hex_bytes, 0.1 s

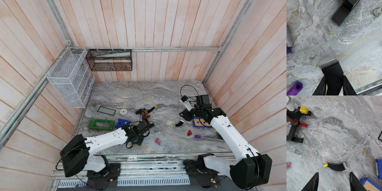R 266 702 420, -36 79 50, 81 0 58, 49. L -43 821 287, 11 96 26, 91 1 -42, 27. Camera 880, 0 78 63, 100 0 0

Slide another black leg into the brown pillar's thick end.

80080080080080080074284C7D47F27B78658BCDFB
